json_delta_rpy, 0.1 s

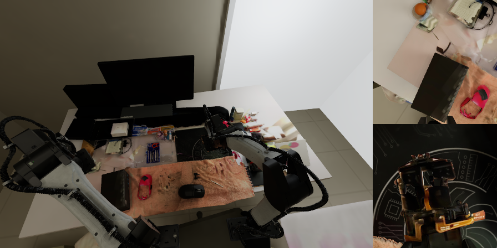R 367 -91 83, 40 8 -91, 22 -98 0, 42. L 198 401 299, 38 26 -89, 56 -83 -1, 17. Camera -49 63 804, 62 -4 -79, -9 -100 -2

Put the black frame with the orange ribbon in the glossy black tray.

{"right": {"position": {"x": 14.8, "y": -19.3, "z": -0.5}, "rotation": {"roll": 0.1, "pitch": -0.1, "yaw": 1.2}, "grip": 0.34}, "left": {"grip": 0.17}}
